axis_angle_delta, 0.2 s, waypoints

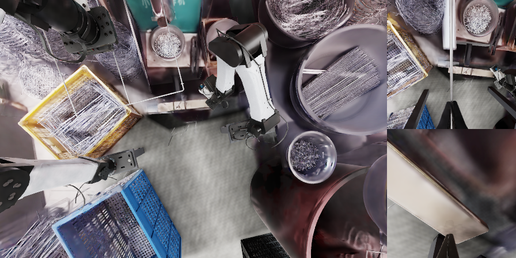R 193 -231 165, 2 1 -100, 55 -83 0, 0. L 325 119 614, 24 -7 -97, 0 -100 7, 4. Camera 59 -12 974, 0 -8 -100, -25 -97 8

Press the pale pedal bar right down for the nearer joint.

right position: 0.0 0.0 0.0
left position: -0.4 -0.9 1.6; rotation: 0.19 -0.12 -0.98 33.9; gripper: 0.0
